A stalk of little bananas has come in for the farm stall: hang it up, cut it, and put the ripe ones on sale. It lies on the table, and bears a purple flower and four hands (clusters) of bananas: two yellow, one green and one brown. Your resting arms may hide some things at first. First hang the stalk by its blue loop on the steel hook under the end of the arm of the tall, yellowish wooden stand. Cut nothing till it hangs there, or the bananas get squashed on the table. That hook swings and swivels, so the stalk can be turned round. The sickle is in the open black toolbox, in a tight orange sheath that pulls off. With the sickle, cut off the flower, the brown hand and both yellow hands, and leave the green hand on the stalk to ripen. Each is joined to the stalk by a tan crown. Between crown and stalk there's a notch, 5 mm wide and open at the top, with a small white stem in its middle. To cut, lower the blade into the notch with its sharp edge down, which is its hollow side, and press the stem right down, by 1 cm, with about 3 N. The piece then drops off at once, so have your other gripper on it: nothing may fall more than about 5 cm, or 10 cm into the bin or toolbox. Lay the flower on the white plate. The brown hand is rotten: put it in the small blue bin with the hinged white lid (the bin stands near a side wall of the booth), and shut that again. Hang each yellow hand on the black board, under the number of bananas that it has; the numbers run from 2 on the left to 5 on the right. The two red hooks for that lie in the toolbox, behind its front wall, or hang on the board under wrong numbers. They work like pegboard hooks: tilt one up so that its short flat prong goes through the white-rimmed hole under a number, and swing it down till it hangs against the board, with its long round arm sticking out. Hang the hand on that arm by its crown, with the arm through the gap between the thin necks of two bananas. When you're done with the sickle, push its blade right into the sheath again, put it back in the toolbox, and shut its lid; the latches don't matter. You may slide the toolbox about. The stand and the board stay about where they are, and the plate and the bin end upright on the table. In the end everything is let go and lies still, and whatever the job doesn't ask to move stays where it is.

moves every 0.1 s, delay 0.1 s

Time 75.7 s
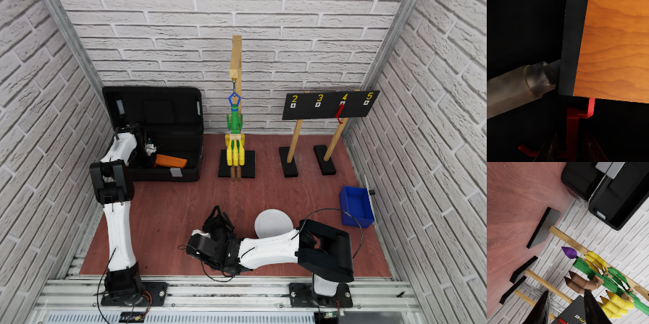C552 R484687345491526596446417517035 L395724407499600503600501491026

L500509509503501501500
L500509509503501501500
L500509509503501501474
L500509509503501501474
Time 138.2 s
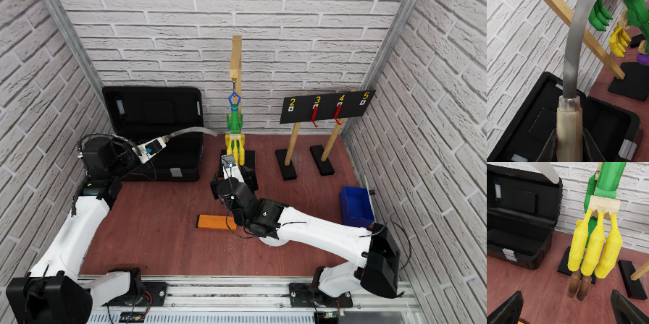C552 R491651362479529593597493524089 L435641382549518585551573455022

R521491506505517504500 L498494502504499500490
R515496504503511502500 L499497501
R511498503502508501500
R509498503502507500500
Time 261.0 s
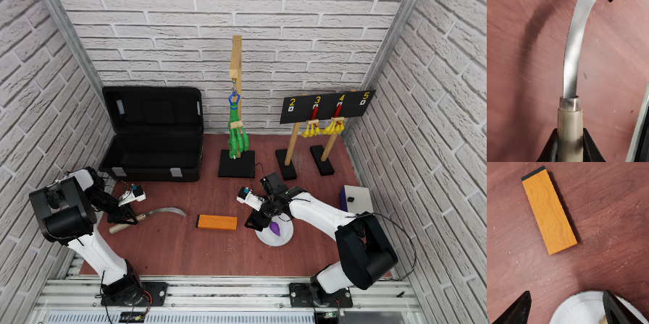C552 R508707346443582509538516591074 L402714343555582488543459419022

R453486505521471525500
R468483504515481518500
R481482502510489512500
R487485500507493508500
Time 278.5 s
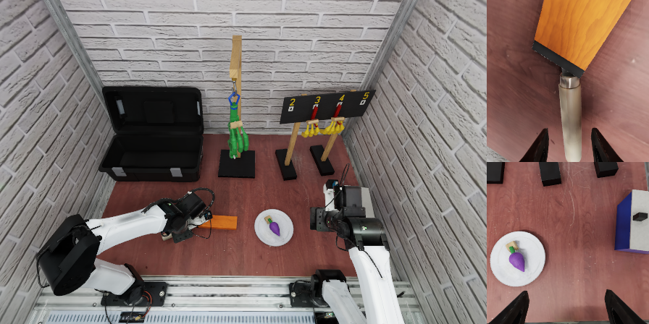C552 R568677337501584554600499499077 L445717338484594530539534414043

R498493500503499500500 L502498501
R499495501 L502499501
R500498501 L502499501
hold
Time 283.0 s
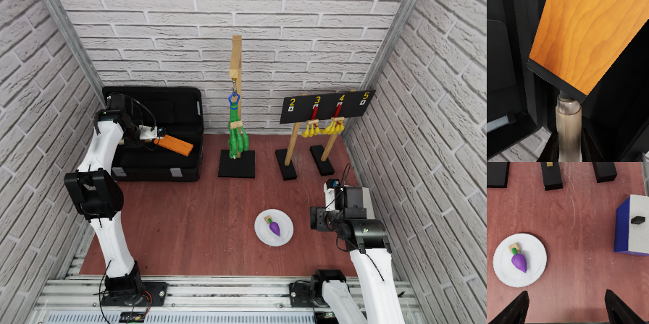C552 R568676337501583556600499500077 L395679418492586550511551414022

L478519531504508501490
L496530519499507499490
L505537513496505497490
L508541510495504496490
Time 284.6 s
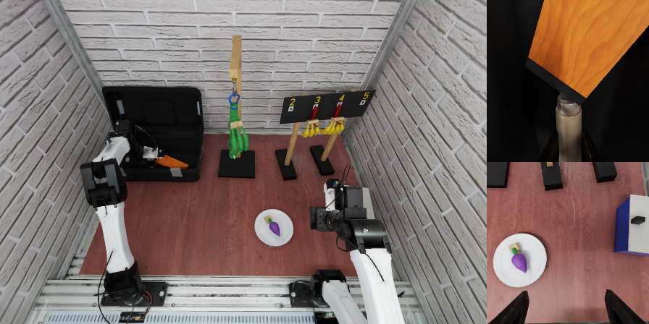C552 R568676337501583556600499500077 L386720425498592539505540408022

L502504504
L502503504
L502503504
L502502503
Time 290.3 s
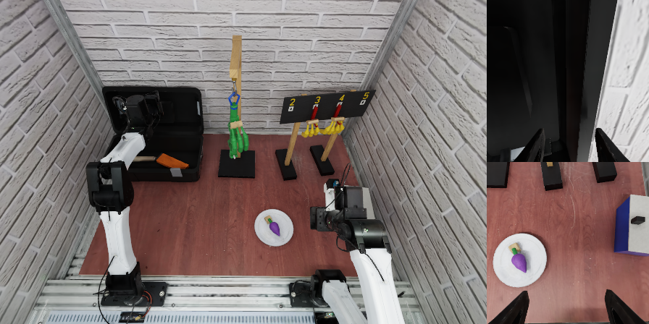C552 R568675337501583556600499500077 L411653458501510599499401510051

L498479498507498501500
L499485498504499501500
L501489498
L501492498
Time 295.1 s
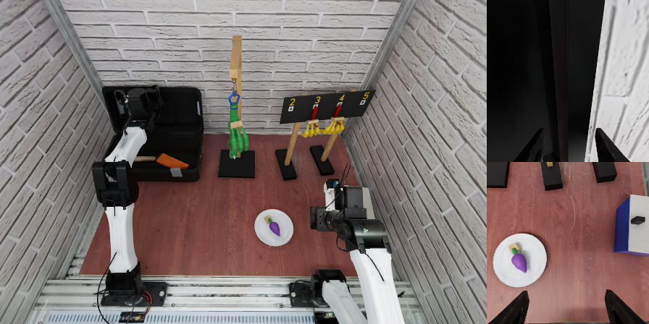C552 R568675337501583557600499500077 L410651465498511599500401511051

L500496499
L499497503
L500497508
L500497511
L500501514
L500513512496500500500
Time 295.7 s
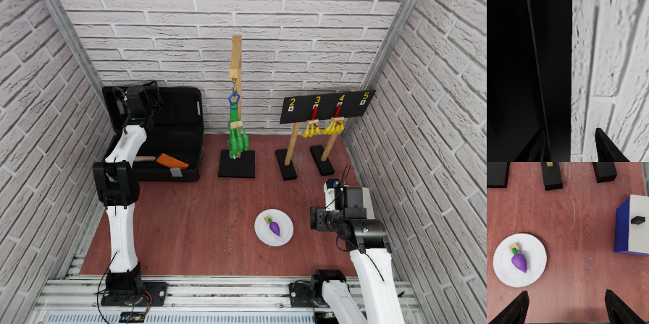C552 R568675337501583557600499500077 L410646466498506600500400506051

L500521512494500500500
L500521512494500500500
L500518512495500500495
L500516512496500500495
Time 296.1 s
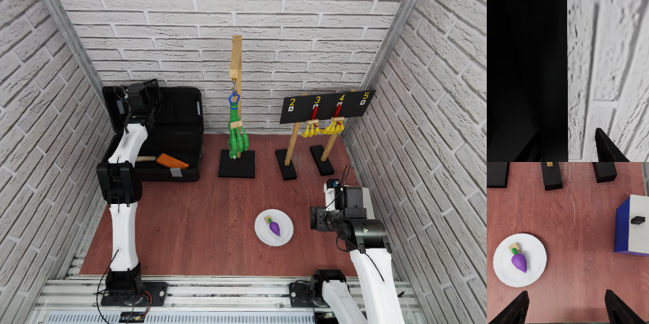C552 R568675337501583557600499500077 L410646469498506600500400506050

L500517509495500500488
L500518506495500500488
L500514504496500500493
L500511503
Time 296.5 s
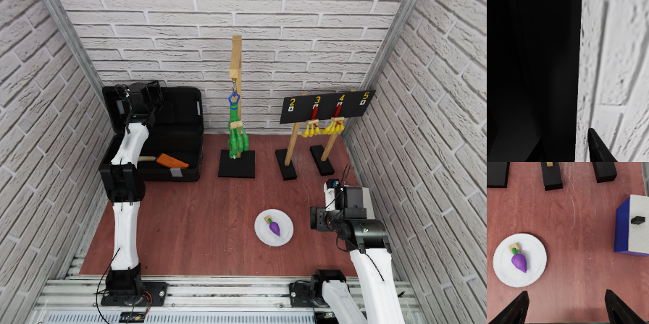C552 R568675337501583557600499500077 L410648471498508600500400508036

L500510503
L500510503
L500510503
L500509502498500499494
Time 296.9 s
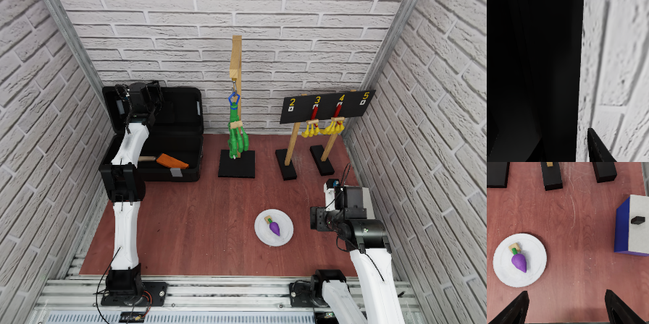C552 R568675337501583557600499500077 L410648471498509600500400509035

L500507501498500499494
L500503501499500500495
hold
hold
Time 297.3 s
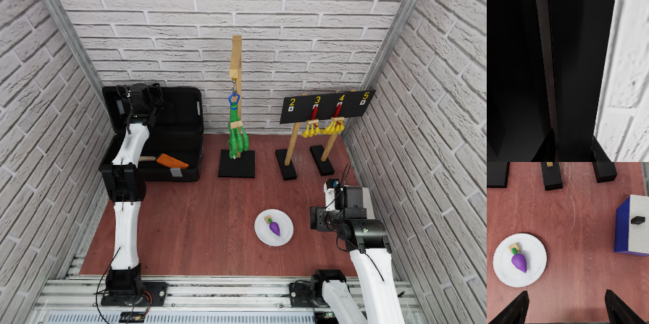C552 R568675337501583557600499500077 L410650471498511599500401511028

hold
hold
L500499500500500500494
L500500500500500500494
hold
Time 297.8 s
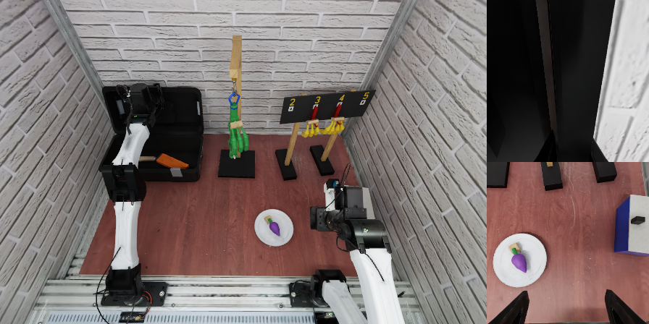C552 R568675337501583557600499500077 L410650472498511599500401511024

hold
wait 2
L500500500500500500494
L500500500500500500494
hold
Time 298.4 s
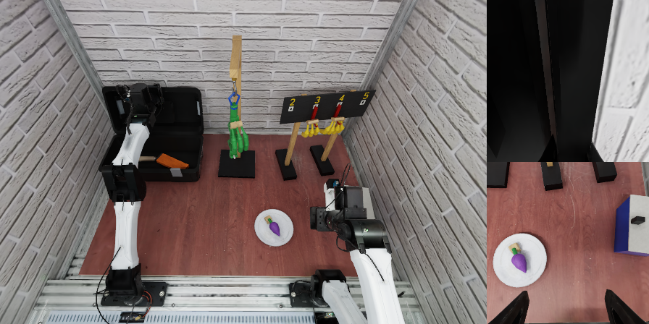C552 R568675337501583557600499500077 L410650472498511599500401511018

hold
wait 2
L500499500501500500494
L500499500501500500494
L500498500501500500492
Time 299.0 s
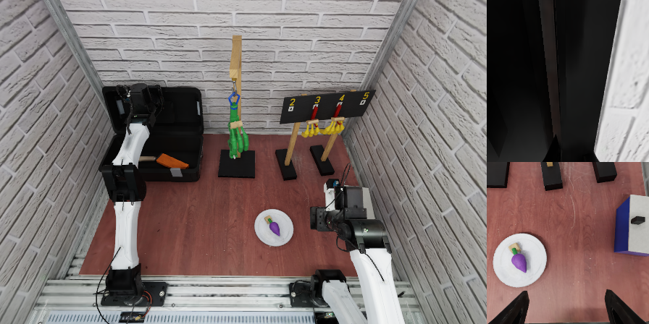C552 R568675337501583557600499500077 L410651471498512599500401512014

L500498500501500500495
L500498500501500499495
L500498500501500499504
hold
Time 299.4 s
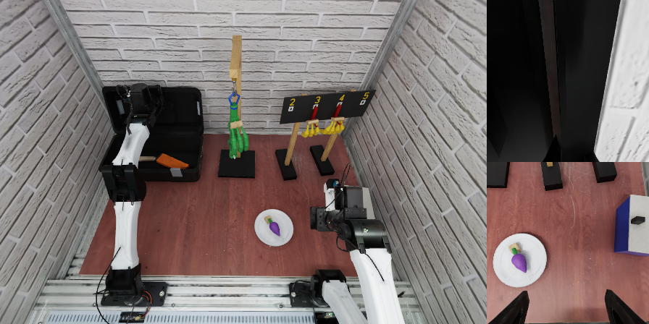C552 R568675337501583557600499500077 L410651471498512599500401512014

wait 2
L500498498
L500497497502500500500
L500496495
L500496494503500500500
L500495492503500500500
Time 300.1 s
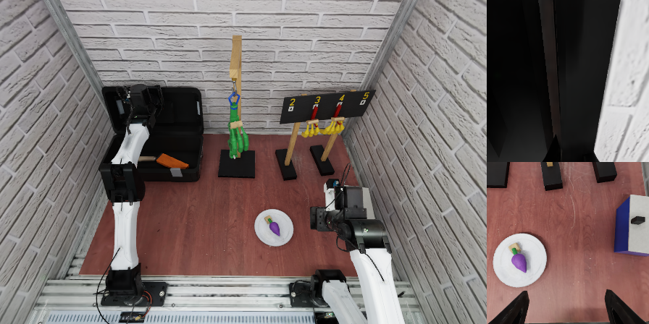C552 R568675337501583557600499500077 L410650471498510600500400510014

L500494489503500500500
L500494487503500500500
L500493485503500500500
L500493482503500500500
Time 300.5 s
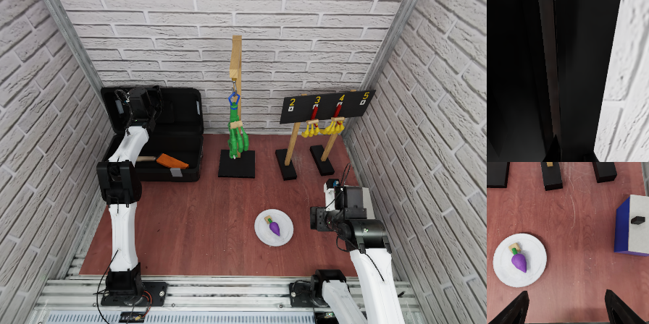C552 R568675337501582557600499500077 L410649468498504600501400504014

L500494481503500499500
L500494480503500499500
L500494480503500499500
L500494475504500499500
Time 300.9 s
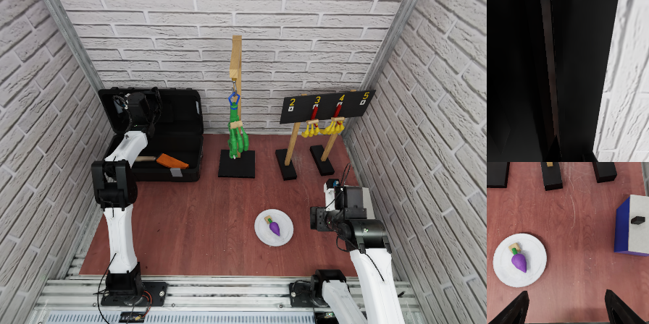C552 R568675337501582557600499500077 L410647462498497600501400497013

L499494471505500499500
L500496466506500499504
L500497465507500500500
L500499463507500500504
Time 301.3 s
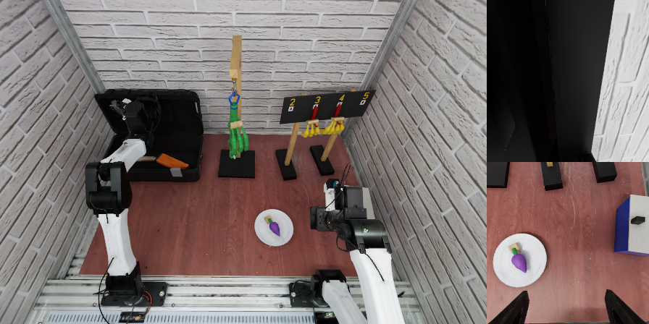C552 R568675337501582557600499500077 L410645453497489599501401489010

L500501463507501500500
L500504460505501499504
L500506459504501499500
L501510458502501500500
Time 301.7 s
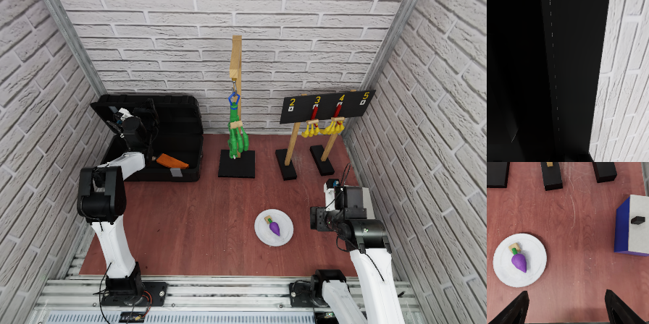C552 R568675337501582557600499500077 L411646440497478597501402478008

L501513458502501500500
L502510470
L502514472499502500500
L501519470498502500500
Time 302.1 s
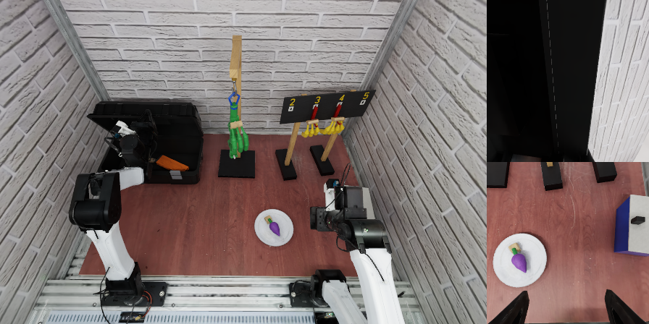C552 R568675337501582557600499500077 L411648428497471596501404471009

L501519473497502500500
L501525473496501500500
L500531474496501500500
L500530479495501500500
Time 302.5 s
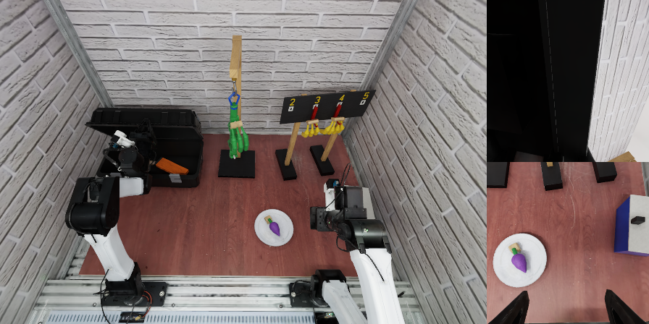C552 R568675337501582557600499500077 L412651417498465594501406465010

L500530483492501500514
L499529485489501500513
L499530484487501500532
L499526485487501500523
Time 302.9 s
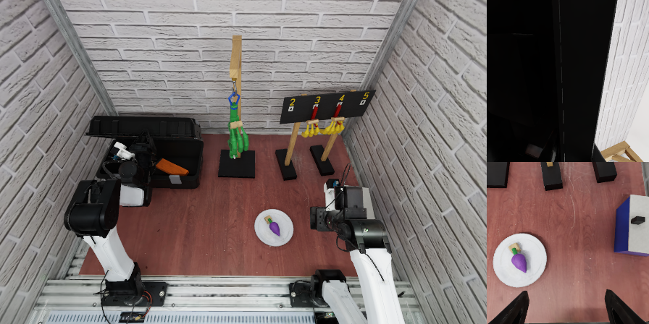C552 R568675337501582557600499500077 L412657409497466594500406466028

L499523485486501501531
L498518484487501501520
L498521487484501501528
L499523490482501501519
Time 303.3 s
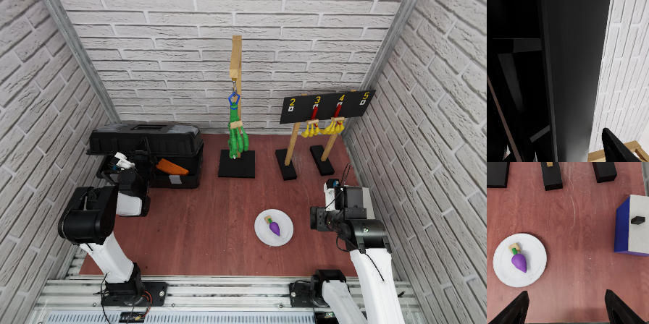C552 R568675337501582557600499500077 L412665403497478597500402478069

L500530495478501501518
L499526496478501501509
L499522498479501501505
L499523500478501501500
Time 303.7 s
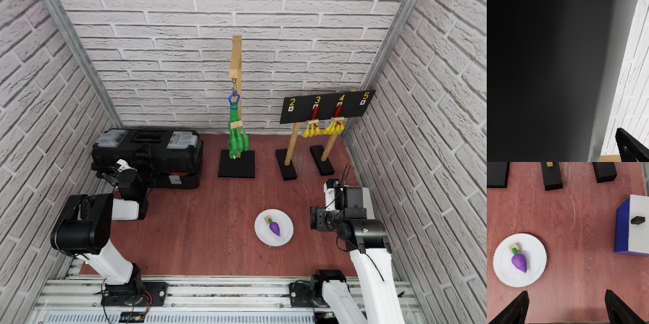C552 R568675337501582557600499500077 L412676401498500600499400500091

L499520502480501501500
L499514504482501501500
L499502499487501501500
L500497492490501500500
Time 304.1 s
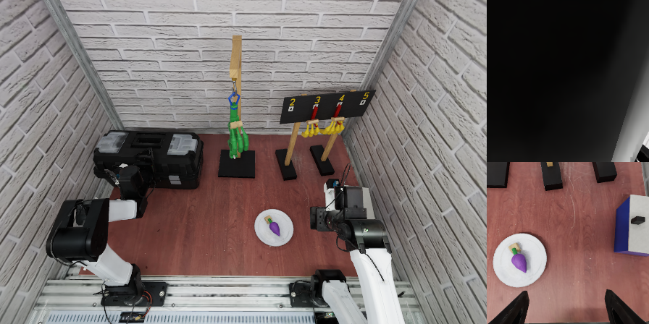C552 R568675337501582557600499500077 L412685400497520598500402520092

L500494483492501500500
L500491477494501500500
L500487474496501500500
L499486475
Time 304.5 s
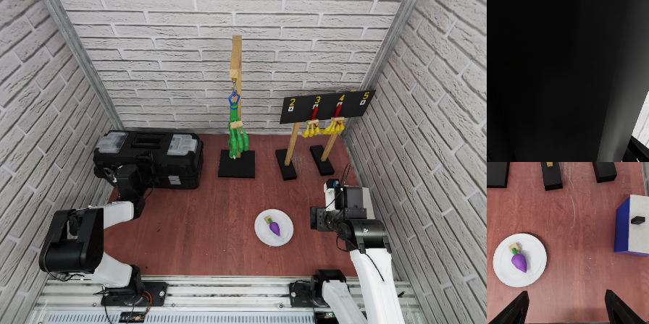C552 R568675337501582557600499500077 L412685396498528596500404528092

L498486480
L498488483
L498489486
L498488488
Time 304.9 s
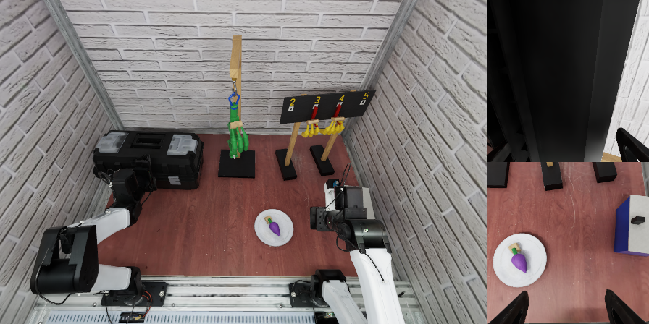C552 R568675337501582557600499500077 L412684390498530595500405530092

L498486490
L498484490
L499484490
L498487491
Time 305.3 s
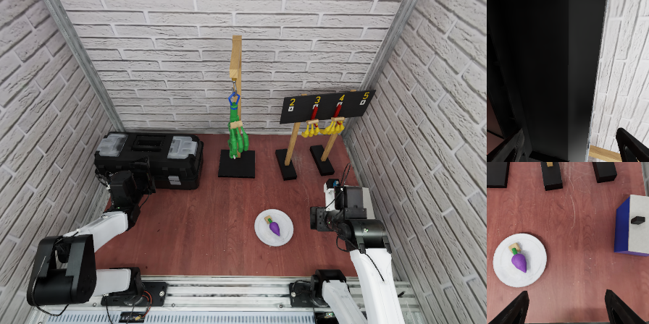C552 R568675337501582557600499500077 L413682387498529596500404529092

L498497493
L498504495497500500500
L498506495496500500500
L498505495496500500500
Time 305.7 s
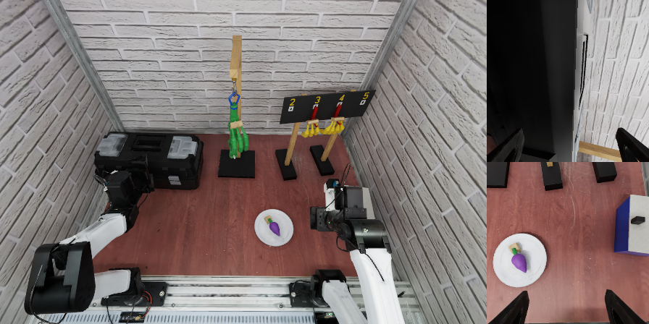C552 R568675337501582557600499500077 L413678386498526597500403526092

L498504496497500500500
L499504496
L500503497
L500503498
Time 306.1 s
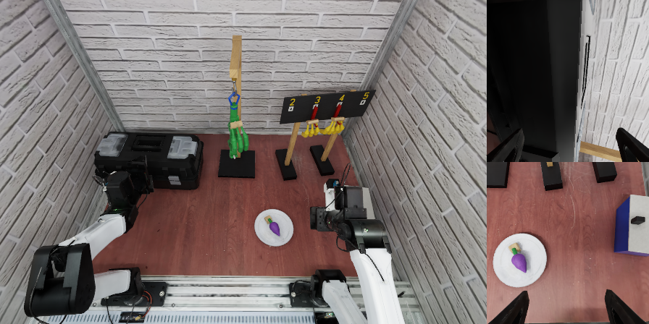C552 R568675337501582557600499500077 L412679385498527596500404527092

L500502499
hold
hold
hold
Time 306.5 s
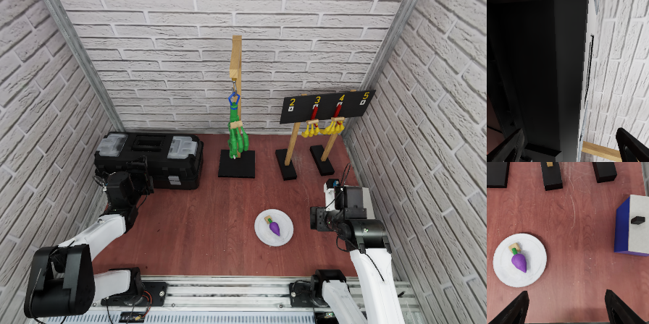C552 R568675337501582557600499500077 L412680385499529596499404529092

hold
hold
hold
hold
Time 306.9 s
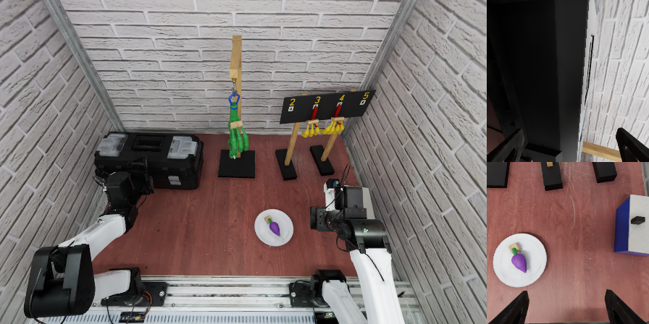C552 R568675337501582557600499500077 L412680385499529596499404529092

hold
hold
hold
hold
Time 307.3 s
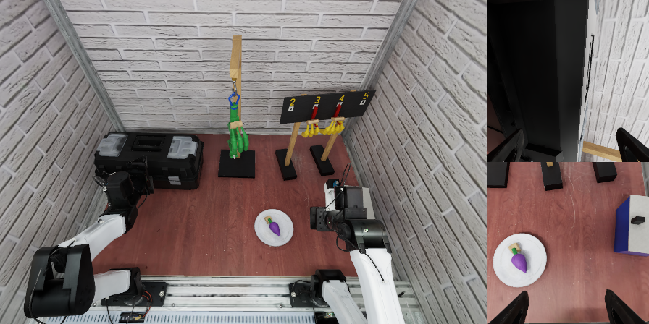C552 R568675337501582557600499500077 L412680385499529596500404529092

hold
hold
hold
hold
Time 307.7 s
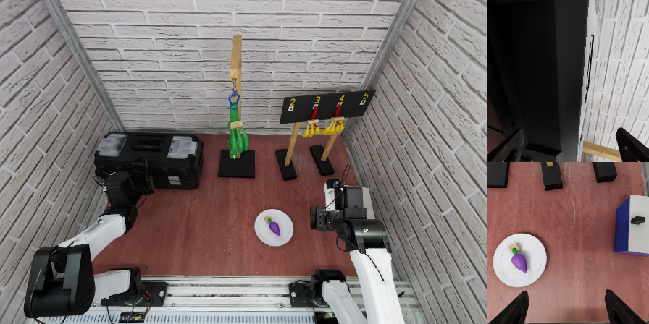C552 R568675337501582557600499500077 L412680385499529596500404529092

done
